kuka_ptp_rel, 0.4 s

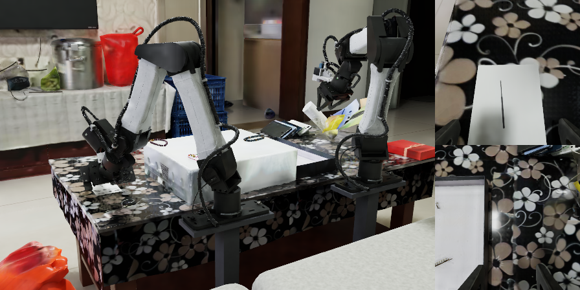R joints -27 74 59 -45 -17 -25, 305 -330 179, 56 4 -83, 5 -100 -1, 50. L joints 37 109 41 22 27 24, 372 418 17, 77 1 -64, 3 -100 1, 93. Camera -813 697 447, 85 -46 -26, -48 -88 0

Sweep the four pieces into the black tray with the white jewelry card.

L: PTP_REL {A1 1.05, A2 -12.41, A3 4.26, A4 -21.94, A5 -1.07, A6 2.87}
L: GRIP(93.7)
